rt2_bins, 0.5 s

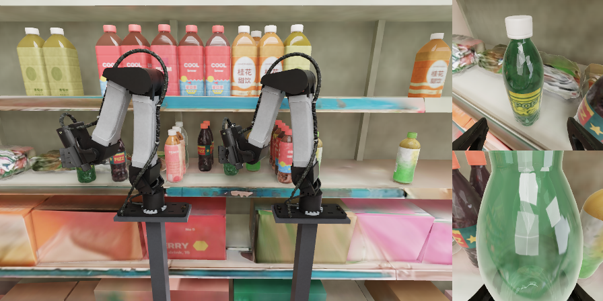R 294 2 109, 98 10 -20, 10 -99 3, 63. L 177 526 129, 85 48 -22, 49 -87 -2, 86. Camera -654 8 391, 96 1 -28, 1 -100 0

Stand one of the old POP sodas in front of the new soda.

0 137 123 118 126 130 127 196 128 128 128 128 128 128 19
